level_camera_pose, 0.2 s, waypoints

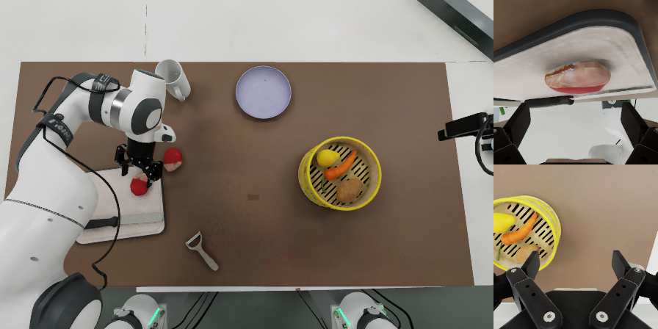R 450 439 113, 1 100 -1, 100 -1 2, 88. L -357 698 30, -34 56 -75, 91 -1 -42, 88. Camera 746, 0 99 12, 100 0 0
R613610278501600499600499502088 L411675257466556425591499458088

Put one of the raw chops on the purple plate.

L410680254466557425591500458088
